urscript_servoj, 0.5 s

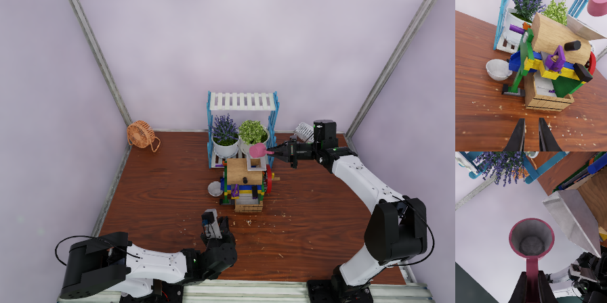R joints 8 95 76 -16 -65 91, 383 -90 273, 20 95 -25, -59 -9 -81, 12. L joints -77 75 19 24 -61 -52, 202 72 119, 94 -22 -27, -10 -92 37, 16. Camera -115 58 882, 64 0 -77, 0 -100 0
servoj([0.1443, 1.6553, 1.3191, -0.2859, -1.1388, 1.5835]) # right
rq_move(223) # right
servoj([-1.3376, 1.3174, 0.3321, 0.4243, -1.0567, -0.9015]) # left
rq_move(212) # left

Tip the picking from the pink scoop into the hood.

servoj([0.0260, 1.6140, 1.5064, -0.8811, -0.6787, 0.8450]) # right
rq_move(255) # right
rq_move(214) # left
